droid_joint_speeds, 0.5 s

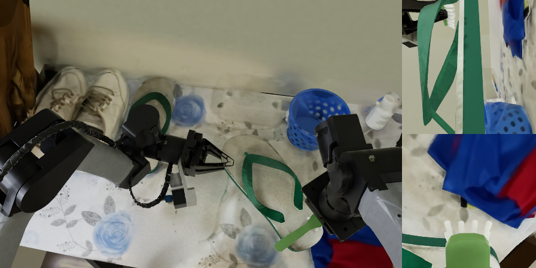R joints 15 81 66 -68 5 64, 256 -254 141, 14 -6 -99, -75 -66 -7, 25. L joints -30 133 65 66 65 97, 347 -70 107, -10 -100 -2, 10 1 -100, 10. Camera -8 -74 799, 51 9 -85, 16 -99 0

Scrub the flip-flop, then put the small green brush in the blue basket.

[0.00, 0.01, -0.09, 0.11, -0.01, 0.02, 1.00, 0.00, 0.00, 0.00, 0.00, 0.00, 0.00, 1.00]
